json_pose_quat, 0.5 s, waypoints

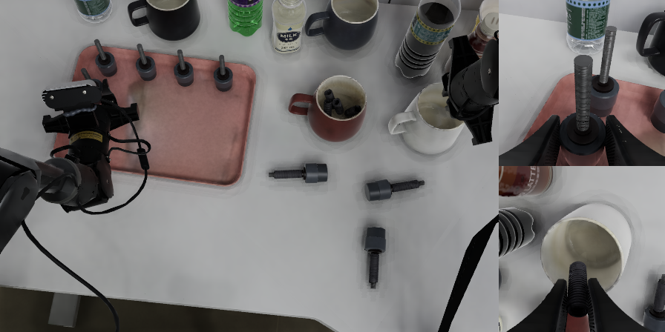R 446 -272 143, 28 2 -96, -91 -32 -27, 13. L 446 278 48, 88 22 -42, 26 -97 2, 32. Camera 21 -26 950, 34 4 -94, 12 -99 0
{"right": {"position": [0.446, -0.272, 0.143], "rotation": [0.092, -0.805, 0.576, -0.109], "gripper": 0.013}, "left": {"position": [0.446, 0.278, 0.048], "rotation": [0.061, -0.836, -0.114, -0.534], "gripper": 0.032}}

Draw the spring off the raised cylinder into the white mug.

{"right": {"position": [0.448, -0.273, 0.144], "rotation": [0.095, -0.801, 0.580, -0.114], "gripper": 0.000}, "left": {"position": [0.445, 0.276, 0.045], "rotation": [0.066, -0.836, -0.102, -0.536], "gripper": 0.022}}
